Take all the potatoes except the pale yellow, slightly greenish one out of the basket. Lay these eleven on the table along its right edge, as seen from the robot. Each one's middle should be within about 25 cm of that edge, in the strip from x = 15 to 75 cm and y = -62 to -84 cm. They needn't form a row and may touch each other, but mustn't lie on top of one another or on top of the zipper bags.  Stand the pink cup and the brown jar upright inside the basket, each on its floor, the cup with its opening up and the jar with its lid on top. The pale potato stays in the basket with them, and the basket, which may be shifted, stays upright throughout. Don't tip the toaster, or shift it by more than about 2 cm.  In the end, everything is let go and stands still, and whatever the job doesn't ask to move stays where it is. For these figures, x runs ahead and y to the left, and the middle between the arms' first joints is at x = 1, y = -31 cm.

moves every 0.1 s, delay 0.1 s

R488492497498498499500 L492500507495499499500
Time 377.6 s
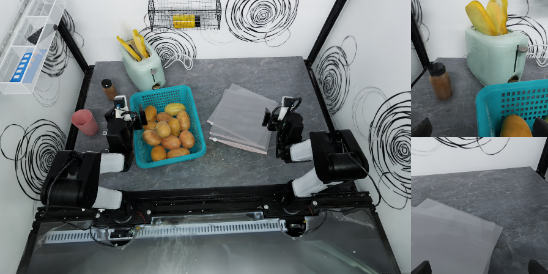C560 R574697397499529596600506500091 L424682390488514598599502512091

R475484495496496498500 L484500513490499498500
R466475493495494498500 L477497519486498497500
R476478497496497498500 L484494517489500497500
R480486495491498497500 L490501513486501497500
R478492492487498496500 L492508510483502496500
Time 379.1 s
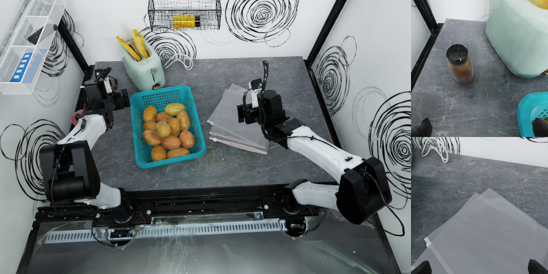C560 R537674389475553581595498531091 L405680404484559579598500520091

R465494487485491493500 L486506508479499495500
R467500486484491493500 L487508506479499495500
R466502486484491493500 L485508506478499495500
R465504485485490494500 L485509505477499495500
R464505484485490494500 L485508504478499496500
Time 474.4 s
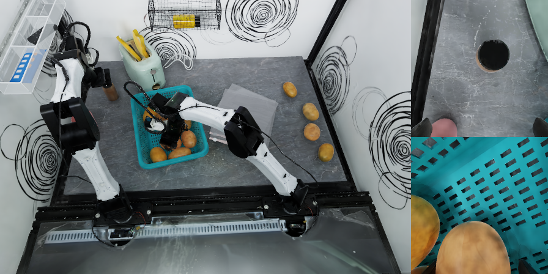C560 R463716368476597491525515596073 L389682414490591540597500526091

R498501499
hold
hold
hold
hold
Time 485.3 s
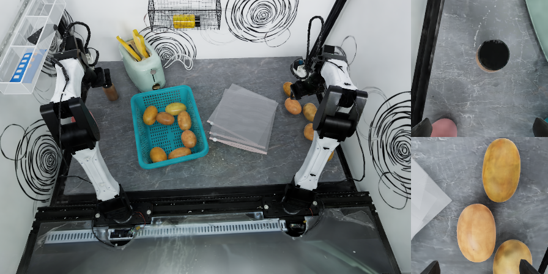C560 R600694415492596527594499534075 L389682414490591540597500526091

R465459476497487502500
R457458479500485501500
R461464482502487501500
R461471482502487501500
R460480481501487501500
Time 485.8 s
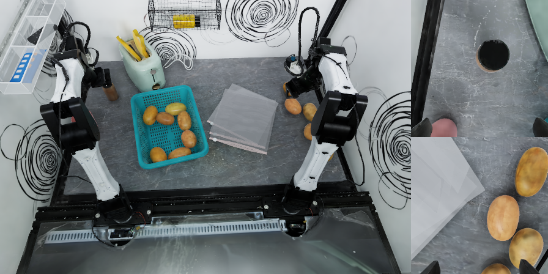C560 R588683408487597522588500548075 L389682414490591540597500526091

R455486479500485501500
R464487484500488501500
R464487485501488501500
R463487484502487501500
R457488480501485500500
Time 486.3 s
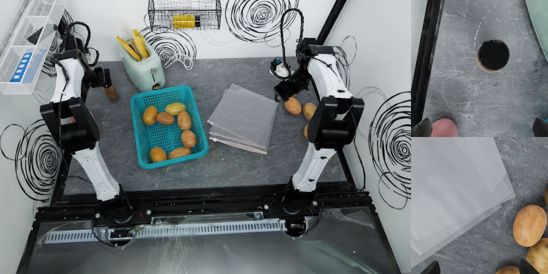C560 R574682402484597518579502561075 L389682414490591540597500526091

R465487485502488501500
R466488486502488501500
R465490484501487501500
R460492481501485501500
R453492480501482501500
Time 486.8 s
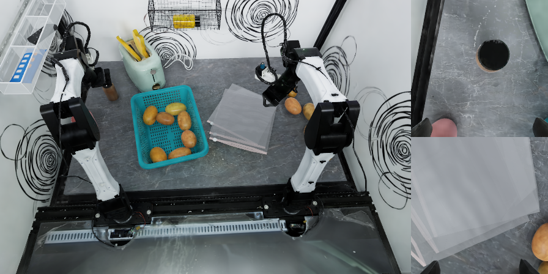C560 R559682396481597514566502575075 L389682414490591540597500526091

R454491480501482501500
R458491482501483501500
R458492481501483501500
R457492480501483501500
R458492480501483501500
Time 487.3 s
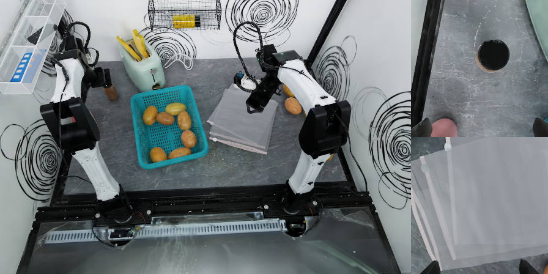C560 R542682390479597509547502588075 L389682414490591540597500526091

R458493480500483501500
R459493481500483501500
R459494483500483502500
R456495484500483502500
R455498485499484501500
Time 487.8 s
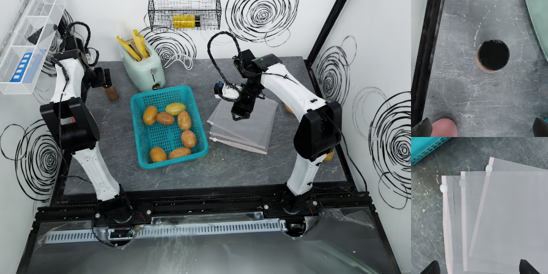C560 R526681382477597504525502597075 L389682414490591540597500526091

R454500484498483501500
R454500483498484501500
R456500482498484501500
R456500482499484501500
R468499486499489501500
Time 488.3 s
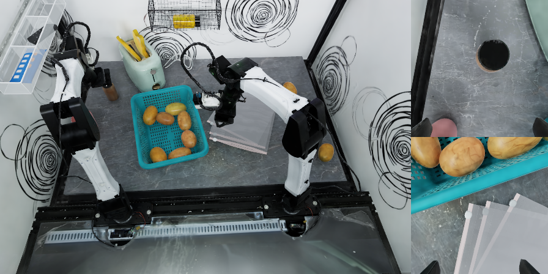C560 R508683375477597498503503600075 L389682414490591540597500526091

R468500486499489501500
R466501485498489500500
R459502484498487501500
R467502485498490500500
R468503483498490500500
